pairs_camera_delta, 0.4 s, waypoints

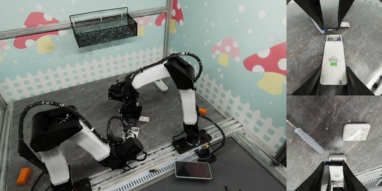R -58 139 963, 3 78 62, 98 9 -15, 42. L -66 241 888, 13 -6 99, 99 9 -13, 54. Camera 759, -1 -78 -63

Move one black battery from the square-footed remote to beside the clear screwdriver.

R: position x=-16 y=-61 z=+79 rotation rx=+0.3 ry=-0.6 rz=+0.0 grip=-6 | L: grip=-40
